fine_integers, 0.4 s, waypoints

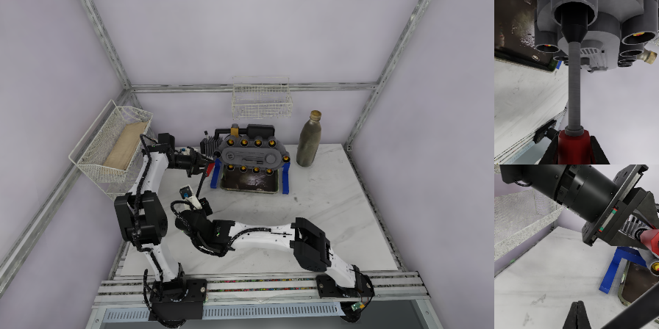R 269 252 234, 91 35 -21, 37 -92 9, 0. L 411 196 247, 23 -87 -43, 37 -33 87, 24. Camera -118 58 881, 64 -1 -77, -2 -100 0
26870,25189,23448,-22625,-5253,-18572,0,41082,19582,24703,19471,5283,-116,2393

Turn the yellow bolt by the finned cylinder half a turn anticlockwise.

25348,24224,26948,-22089,-4107,-18815,0,40082,19604,25103,19429,5301,-9,0
